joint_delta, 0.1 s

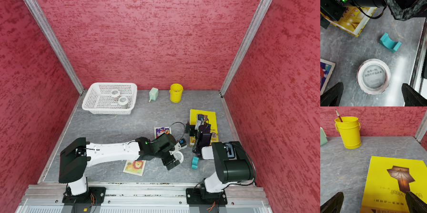R joints 3 90 19 51 5 0, 386 -295 85, 94 -3 -33, -2 -100 3, 93. L joints -70 105 76 -23 0 0, 170 -147 112, 21 -58 -79, -94 -35 0, 93. Camera -118 -66 866, 63 0 -78, 1 -100 1

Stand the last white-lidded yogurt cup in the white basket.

L497530492542498500501
